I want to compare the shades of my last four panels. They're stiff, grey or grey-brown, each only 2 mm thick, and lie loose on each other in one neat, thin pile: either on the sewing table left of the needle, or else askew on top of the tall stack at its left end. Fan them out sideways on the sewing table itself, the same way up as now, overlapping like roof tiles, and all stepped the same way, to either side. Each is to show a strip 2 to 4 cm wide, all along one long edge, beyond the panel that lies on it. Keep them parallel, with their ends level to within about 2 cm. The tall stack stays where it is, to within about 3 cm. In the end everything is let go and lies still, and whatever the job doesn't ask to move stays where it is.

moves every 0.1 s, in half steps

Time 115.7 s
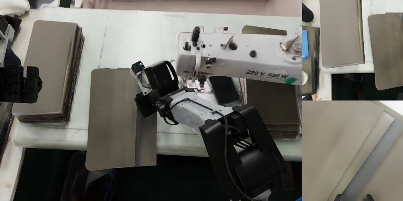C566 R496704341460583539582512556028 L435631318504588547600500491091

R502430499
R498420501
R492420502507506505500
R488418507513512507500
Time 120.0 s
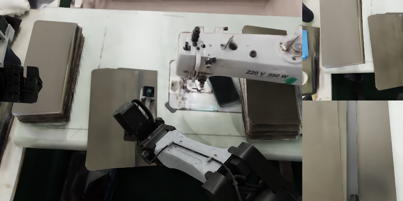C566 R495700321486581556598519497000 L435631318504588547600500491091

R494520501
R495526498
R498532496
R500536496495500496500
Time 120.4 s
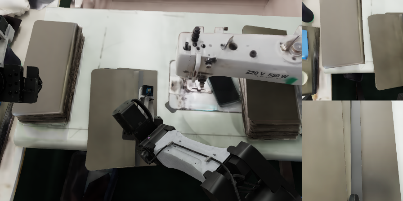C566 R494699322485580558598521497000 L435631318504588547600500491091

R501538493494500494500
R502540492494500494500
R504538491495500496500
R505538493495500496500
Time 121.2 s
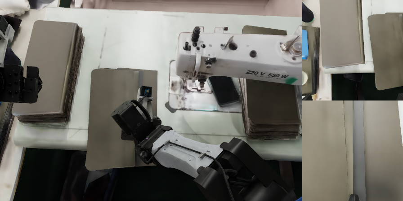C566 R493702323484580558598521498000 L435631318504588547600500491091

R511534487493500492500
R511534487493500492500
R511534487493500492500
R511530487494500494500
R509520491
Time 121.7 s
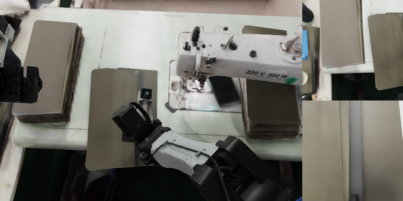C566 R494704322485581557598520497000 L435631318504588547600500491091

R506512494
R505512493
R507512492
R507512492
R507512492
R505512493
R505512493
R501510493495500498514
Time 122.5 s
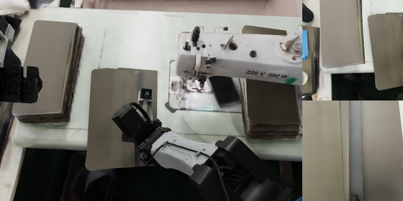C566 R494704323485580558598520497001 L435631318504588547600500491091

R496512493496500500506
R494510494495500498506
R493510492494500497500
R491510491493498492506
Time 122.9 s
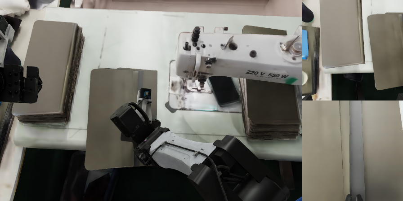C566 R493704323486579559598520497008 L435631318504588547600500491091

R491510491493498488505
R492510489493498488507
R493510488491498487505
R496510489492498489507
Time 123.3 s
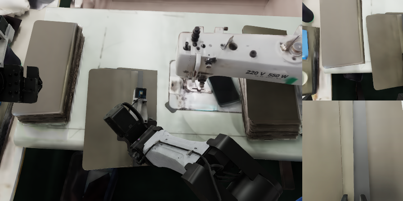C566 R491704324490579560599515497016 L435631318504588547600500491091

R495510487490498490505
R495512487491498491506
R495512487492498493500
R495512487490498494505
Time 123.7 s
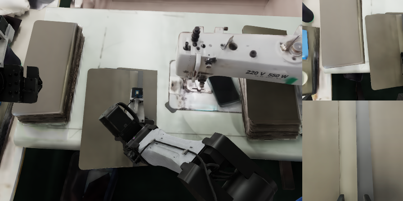C566 R490704324493580560599511497023 L435631318504588547600500491091

R497512486491498496500
R498512488491498496500
R498512488492498498500
R498512488490498499500
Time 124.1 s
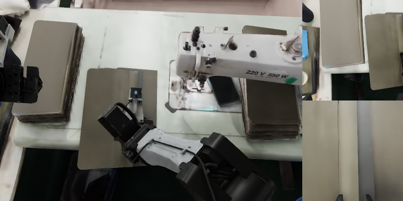C566 R490704324494580560599510496025 L435631318504588547600500491091

R498512488490498499500
R498512488490498499500
R498510488490498499500
R498512488490498499500
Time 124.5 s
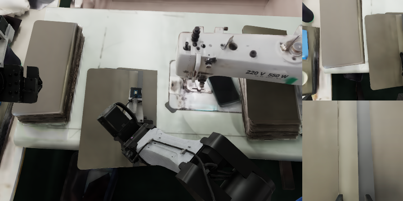C566 R490704324494580560599510496025 L435631318504588547600500491091

R498510488491498500500
R498512488491498500500
R498512488491498500500
R498510488491498500500
R498512488491498500500
R500506487491498500500
R504502486492498502500
R507496487492498502500
R508488486492498502500
R508476486491498500500
R507464485491498500500
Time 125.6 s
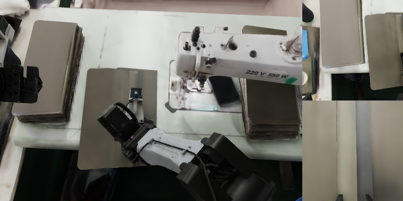C566 R491704323495581558600509496025 L435631318504588547600500491091

R503452489494498501500
R497438495
R498438508500498504514
R502438520504498507514
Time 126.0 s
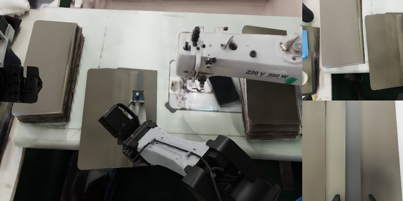C566 R494704319499585552600503497035 L435631318504588547600500491091

R507440533508498507531
R510440543511498508524
R504440541514498508512
R497446540514496508518
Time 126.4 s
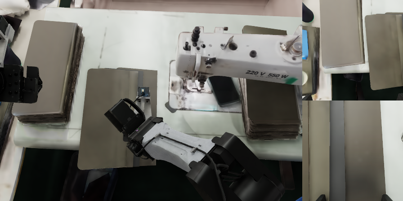C566 R498704321502586551600500495066 L435631318504588547600500491091

R492450536514496508517
R492454539515496510509
R492456539513496511500
R490458535513496511500
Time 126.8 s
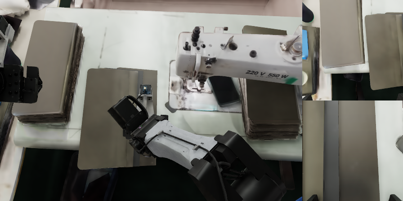C566 R500704323503586551600499496078 L435631318504588547600500491091

R489462534513496511509
R487466534513496511509
R490468535512496509505
R489468531512496509500
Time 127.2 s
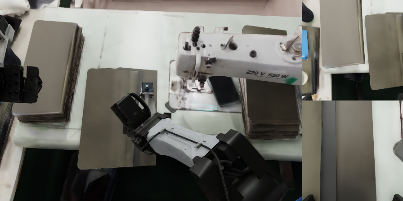C566 R501704324502586551600500496087 L435631318504588547600500491091

R488470527512496509500
R483470523512496509500
R483470523511498508500
R483468523511498508500
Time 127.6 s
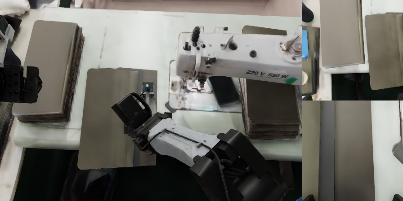C566 R501704325502586552600500496087 L435631318504588547600500491091

R484468525512498509500
R483468523511498508500
R486470521509498509500
R490474515507500505500
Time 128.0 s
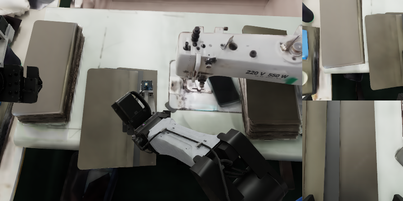C566 R500703326500584554600501497087 L435631318504588547600500491091

R492478511506500506500
R495482507
R497486504
R498492501
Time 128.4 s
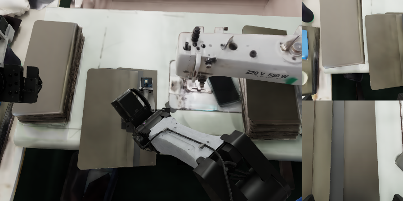C566 R499700328499583556600503497087 L435631318504588547600500491091

hold
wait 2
R502510499
R504516498
R504520498
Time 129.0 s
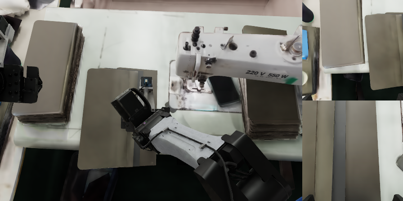C566 R499700328498583556600505497087 L435631318504588547600500491091

R505526497
R508530493
R509536491495500496500
R510540490494500494500
